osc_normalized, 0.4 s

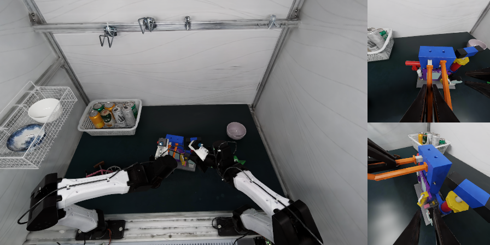R 271 -104 153, 52 72 -47, 82 -56 5, 22. L 258 13 195, 85 -19 -49, -21 -98 1, 9. Camera -138 -58 879, 65 -1 -76, -2 -100 -1

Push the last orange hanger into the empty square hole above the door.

[0.000, 0.000, 0.000, 0.000, 0.000, 0.000, 0.50, 0.074, -0.002, -0.007, 0.003, 0.003, 0.017, 0.91]
